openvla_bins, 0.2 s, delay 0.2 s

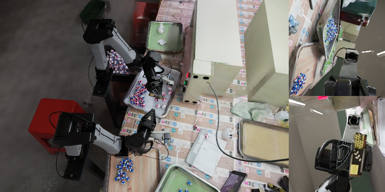R 33 79 871, 36 -80 48, -16 45 88, 44. L 71 1 953, 31 90 -32, 28 -41 -87, 22. Camera 974, 0 -51 -86

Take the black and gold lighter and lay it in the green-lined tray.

126 135 123 127 133 136 122 129 108 140 139 131 118 45
